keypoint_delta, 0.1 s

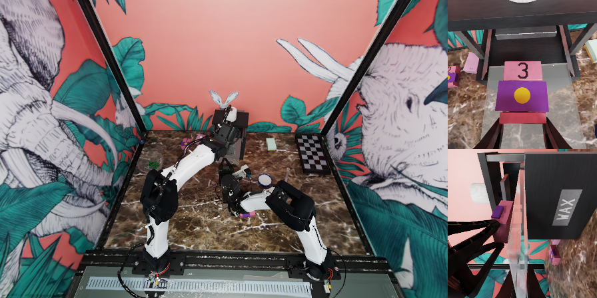R 11 713 524, -8 1 100, 1 100 -1, 8. L 11 671 585, 10 69 72, 98 4 -17, 46. Camera 863, 1 77 64, 100 -1 0

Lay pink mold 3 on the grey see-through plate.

R500500500500508500500492500 L501481500462486517550491502
